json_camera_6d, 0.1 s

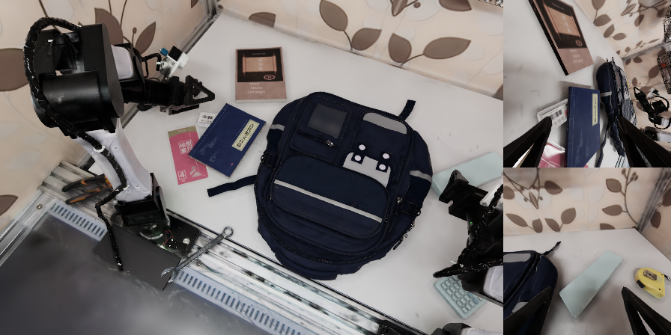R 481 35 681, 37 -64 68, 91 39 -13, 93. L -124 -167 798, 85 4 52, 52 -3 -85, 91. Camera 706, 0 -49 -87
{"right": {"position": [0.481, 0.035, 0.681], "rotation": [0.182, -0.664, -0.725, 0.911, 0.391, -0.129], "gripper": 0.093}, "left": {"position": [-0.124, -0.167, 0.798], "rotation": [0.016, -0.999, 0.047, 0.522, -0.031, -0.852], "gripper": 0.091}}

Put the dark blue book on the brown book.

{"right": {"position": [0.481, 0.035, 0.681], "rotation": [0.181, -0.664, -0.726, 0.911, 0.390, -0.129], "gripper": 0.093}, "left": {"position": [-0.121, -0.132, 0.793], "rotation": [0.078, -0.976, 0.201, 0.450, -0.146, -0.881], "gripper": 0.092}}
